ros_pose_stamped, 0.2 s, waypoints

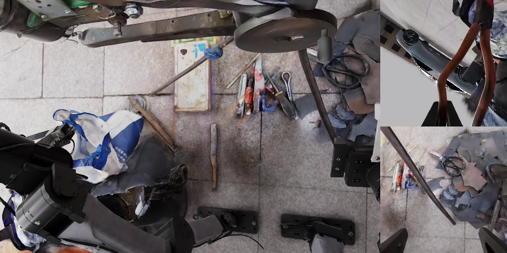R 276 -173 309, 49 2 -87, 1 -100 -2, 92. L 225 502 471, -10 94 -32, -77 -27 -57, 11. Camera 300 -1 855, 1 30 -96, 0 -96 -30
right_pose: {position: {x: 0.2756, y: -0.1726, z: 0.3093}, orientation: {x: -0.967, y: -0.004, z: -0.254, w: 0.010}}
right_gripper: {position: 0.0920}
left_pose: {position: {x: 0.2249, y: 0.5018, z: 0.4711}, orientation: {x: -0.745, y: 0.325, z: 0.285, w: 0.507}}
left_gripper: {position: 0.0111}

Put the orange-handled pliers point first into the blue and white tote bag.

right_pose: {position: {x: 0.2756, y: -0.1726, z: 0.3094}, orientation: {x: -0.967, y: -0.004, z: -0.254, w: 0.010}}
left_pose: {position: {x: 0.2184, y: 0.5082, z: 0.4696}, orientation: {x: -0.745, y: 0.301, z: 0.315, w: 0.505}}
left_gripper: {position: 0.0000}
